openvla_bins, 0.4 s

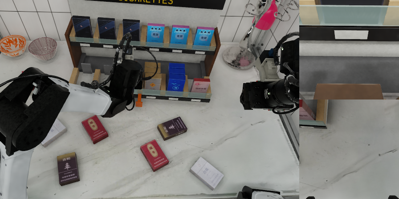R 292 -1 669, -5 11 99, 100 0 5, 68. L -72 -111 846, 2 -56 83, 100 6 1, 50. Camera 742, 5 -59 -80

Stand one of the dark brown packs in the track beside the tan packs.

128 128 128 128 128 128 189 128 128 128 128 128 127 108
